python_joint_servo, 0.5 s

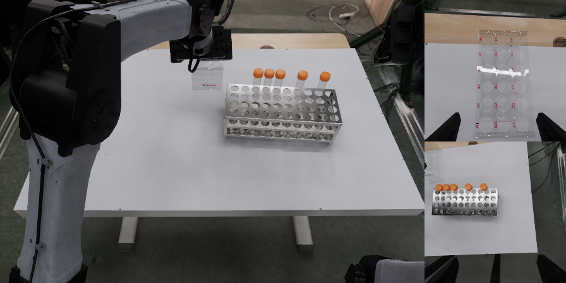R joints -16 76 93 -80 -10 -11, 278 -281 287, 47 5 -88, -4 -100 -8, 88. L joints -26 128 106 -33 -13 -23, 530 17 99, 61 -4 -79, 1 -100 5, 88. Camera -61 3 570, 58 -1 -82, -1 -100 0
right.servo_j([-0.283, 1.325, 1.621, -1.404, -0.174, -0.185])
right.gripper.move(0.088)
left.servo_j([-0.449, 2.227, 1.853, -0.577, -0.231, -0.405])
left.gripper.move(0.088)

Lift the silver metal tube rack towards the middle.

right.servo_j([-0.477, 1.366, 1.377, -1.128, -0.506, -0.194])
right.gripper.move(0.075)
left.servo_j([-0.402, 1.981, 1.532, -0.285, 0.033, -0.573])
left.gripper.move(0.074)
